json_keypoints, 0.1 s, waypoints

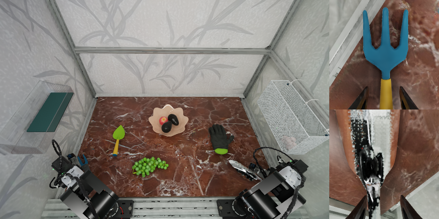R 111 -469 32, 18 -14 -97, 74 -63 23, 51. L 156 478 21, 34 22 -91, 56 -83 1, 47. Camera -124 65 893, 64 -2 -77, -1 -100 1
{"right": {"points": [89.0, -452.1, 148.5, 84.6, -446.6, 23.6, 136.8, -491.2, 39.8]}, "left": {"points": [114.9, 451.6, 130.7, 175.1, 450.2, 21.6, 137.3, 505.6, 20.6]}}

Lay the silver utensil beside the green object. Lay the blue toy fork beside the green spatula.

{"right": {"points": [86.1, -447.0, 141.8, 93.4, -453.8, 21.4, 114.4, -471.7, 26.9]}, "left": {"points": [113.7, 448.3, 126.6, 159.0, 464.2, 16.0, 145.7, 483.8, 15.9]}}
